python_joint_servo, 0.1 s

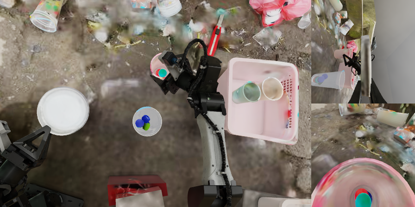R joints 16 136 121 -32 -40 -40, 547 42 139, 32 76 -56, 94 -33 8, 86. L joints 49 28 20 8 64 -90, 236 270 262, 96 -27 0, 1 1 100, 14. Camera 279 99 856, 20 -11 -98, 32 -93 17
right.servo_j([0.281, 2.381, 2.114, -0.551, -0.699, -0.703])
right.gripper.move(0.086)
left.servo_j([0.850, 0.488, 0.351, 0.133, 1.126, -1.579])
left.gripper.move(0.014)

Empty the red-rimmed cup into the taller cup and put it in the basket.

right.servo_j([0.256, 2.223, 1.990, -0.481, -0.556, -0.705])
right.gripper.move(0.084)
left.gripper.move(0.012)
